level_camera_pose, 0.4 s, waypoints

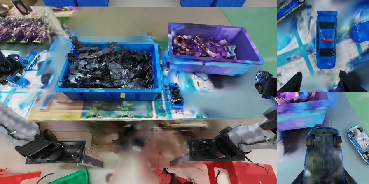R 533 440 318, 18 73 67, 97 -1 -25, 49. L -583 484 389, -36 92 13, 35 0 94, 69. Camera 556, 1 84 54, 100 -1 0
R633610330518573567597499475049 L354621347464592513535500594069

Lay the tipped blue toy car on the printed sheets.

R631603330518572567597500474006 L355615349463591516537499593070
